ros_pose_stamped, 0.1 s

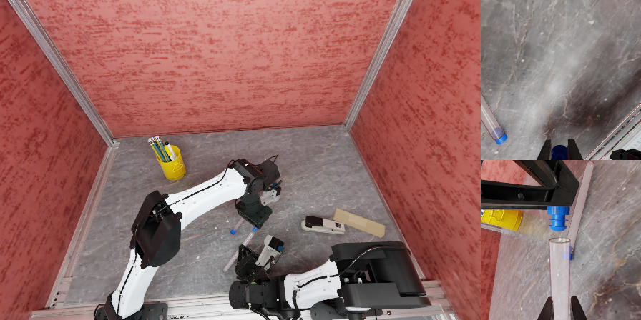R 162 -26 63, 86 29 -41, -17 -60 -78, 14. L 228 -77 94, -19 -18 -97, -73 -63 26, 14. Camera -72 -15 816, 62 -3 -79, -6 -100 -2
right_pose: {position: {x: 0.1620, y: -0.0264, z: 0.0631}, orientation: {x: -0.789, y: 0.290, z: -0.421, w: 0.339}}
right_gripper: {position: 0.0137}
left_pose: {position: {x: 0.2275, y: -0.0766, z: 0.0939}, orientation: {x: 0.901, y: -0.413, z: -0.051, w: 0.121}}
left_gripper: {position: 0.0138}

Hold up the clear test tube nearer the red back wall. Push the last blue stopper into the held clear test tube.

right_pose: {position: {x: 0.1620, y: -0.0263, z: 0.0631}, orientation: {x: -0.790, y: 0.290, z: -0.421, w: 0.339}}
right_gripper: {position: 0.0000}
left_pose: {position: {x: 0.2252, y: -0.0787, z: 0.0958}, orientation: {x: 0.901, y: -0.411, z: -0.051, w: 0.128}}
left_gripper: {position: 0.0000}
